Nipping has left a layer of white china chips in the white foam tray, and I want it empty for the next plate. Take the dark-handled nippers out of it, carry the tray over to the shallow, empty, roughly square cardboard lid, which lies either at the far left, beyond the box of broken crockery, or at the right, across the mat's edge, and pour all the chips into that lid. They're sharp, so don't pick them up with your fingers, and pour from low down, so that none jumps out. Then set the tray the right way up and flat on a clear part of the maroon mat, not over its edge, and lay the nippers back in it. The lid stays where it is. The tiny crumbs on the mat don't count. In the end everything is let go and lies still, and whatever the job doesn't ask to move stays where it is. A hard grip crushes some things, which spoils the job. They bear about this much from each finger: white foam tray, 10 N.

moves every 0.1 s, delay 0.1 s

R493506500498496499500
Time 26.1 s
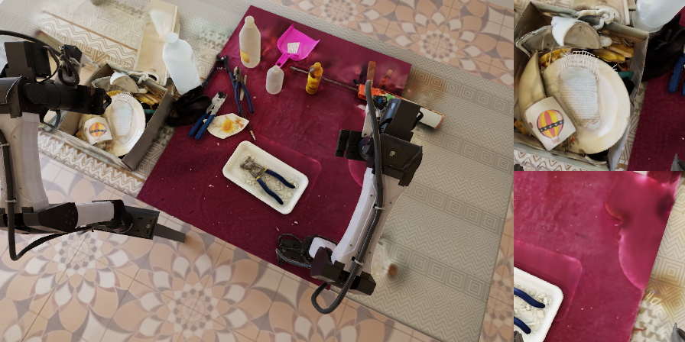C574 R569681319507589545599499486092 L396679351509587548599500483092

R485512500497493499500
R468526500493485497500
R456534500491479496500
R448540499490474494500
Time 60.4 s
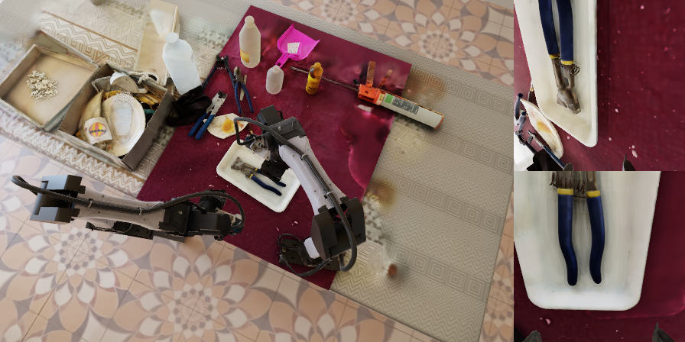C574 R521724316501600498553501585069 L478734298535575556459566437028

R504491502
R504491502
R503492501
R501494501
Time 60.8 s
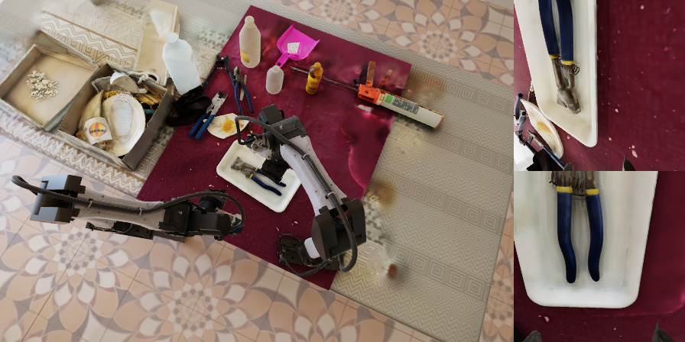C574 R521722316501600499553501585069 L478734298535575556459566437028

R501497500
hold
hold
hold
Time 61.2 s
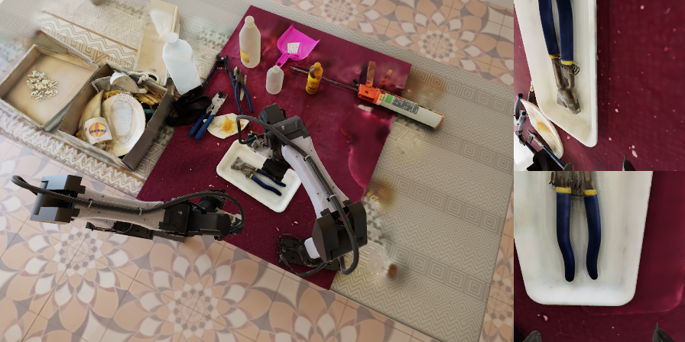C574 R522721316500600500552500585069 L478734298535575556459566437028

hold
hold
hold
hold
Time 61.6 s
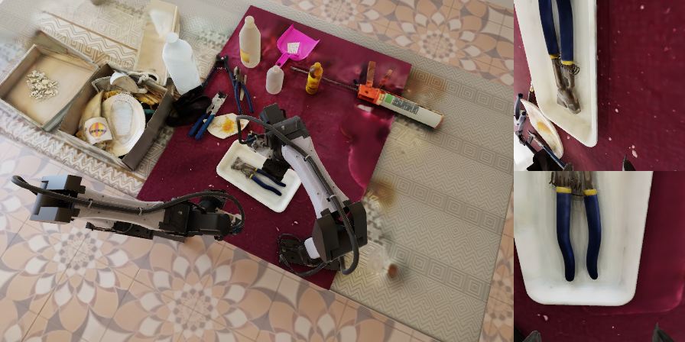C574 R522721316500600500552500585069 L478734298535575556459566437028

hold
hold
hold
hold
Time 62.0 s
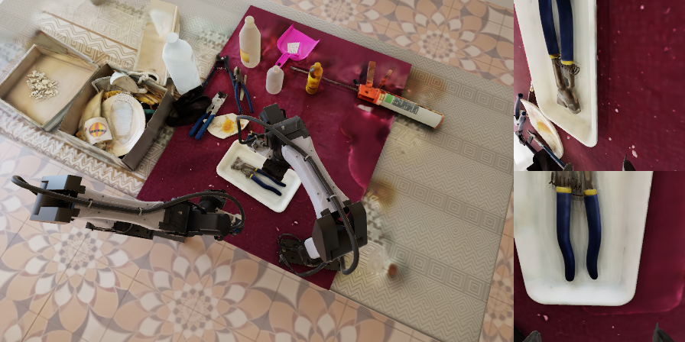C574 R522721316500600500552500585069 L478734298535575556459566437028

hold
hold
hold
hold
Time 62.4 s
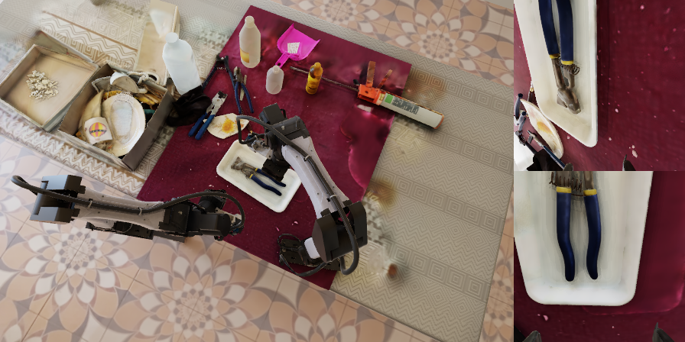C574 R522721316500600500552500585069 L478734298535575556459566437028

done
